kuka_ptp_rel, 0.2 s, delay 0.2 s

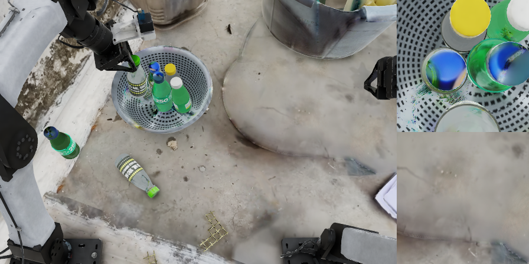R joints -13 78 97 -84 -6 -11, 275 -354 304, 44 0 -90, -1 -100 -1, 61. L joints -13 118 114 -73 23 60, 418 147 180, 11 -43 -90, -97 -25 0, 29. Camera -19 -6 742, 41 -1 -91, -1 -100 1

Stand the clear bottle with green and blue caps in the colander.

R: GRIP(60.7)
L: PTP_REL {A1 -0.21, A2 -0.35, A3 -1.71, A4 1.55, A5 -0.08, A6 -0.21}
L: GRIP(23.6)
